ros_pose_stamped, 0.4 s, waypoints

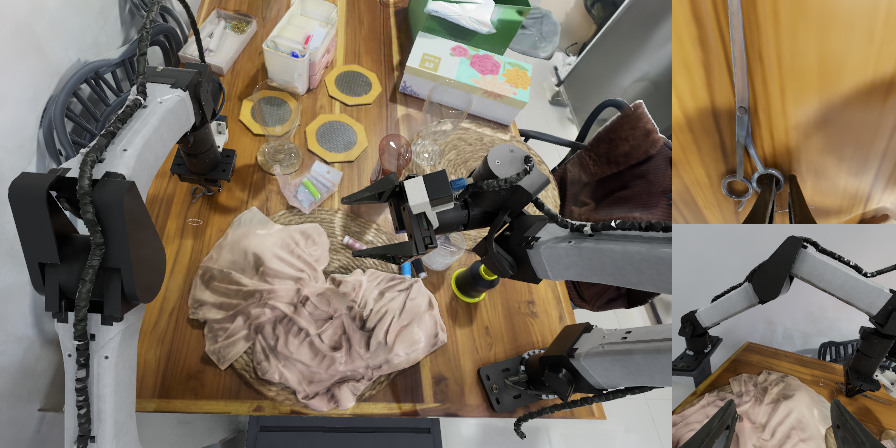R 243 -32 208, 6 100 -1, 99 -6 16, 69. L 475 165 13, 3 2 -100, -33 -94 -3, 12. Camera 69 76 596, 42 -19 -89, -26 -96 9
right_pose: {position: {x: 0.2432, y: -0.0315, z: 0.2082}, orientation: {x: -0.477, y: -0.527, z: -0.550, w: 0.438}}
right_gripper: {position: 0.0693}
left_pose: {position: {x: 0.4748, y: 0.1654, z: 0.0134}, orientation: {x: -0.986, y: 0.167, z: -0.013, w: 0.014}}
left_gripper: {position: 0.0118}

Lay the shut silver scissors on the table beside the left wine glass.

right_pose: {position: {x: 0.2431, y: -0.0315, z: 0.2081}, orientation: {x: -0.477, y: -0.527, z: -0.551, w: 0.438}}
right_gripper: {position: 0.0697}
left_pose: {position: {x: 0.4851, y: 0.1593, z: 0.0688}, orientation: {x: -0.983, y: 0.170, z: -0.074, w: 0.002}}
left_gripper: {position: 0.0176}
